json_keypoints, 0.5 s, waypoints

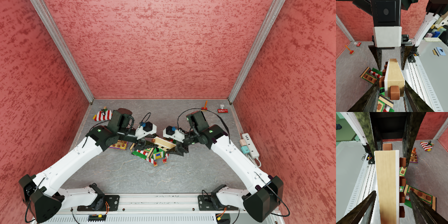R 199 -47 253, -1 83 -56, 100 0 -2, 68. L 200 9 291, -1 -90 -43, -100 1 -1, 43. Camera -122 -36 893, 63 -1 -77, -1 -100 1
{"right": {"points": [200.8, -146.5, 320.3, 155.0, -47.2, 254.0, 243.3, -47.0, 252.1]}, "left": {"points": [200.4, 116.7, 343.4, 168.3, 9.0, 291.0, 231.1, 8.4, 291.4]}}

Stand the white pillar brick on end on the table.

{"right": {"points": [202.7, -178.3, 341.4, 159.0, -80.5, 271.3, 248.2, -82.7, 269.4]}, "left": {"points": [201.3, 153.5, 362.7, 178.4, 45.8, 308.9, 227.7, 47.6, 306.9]}}
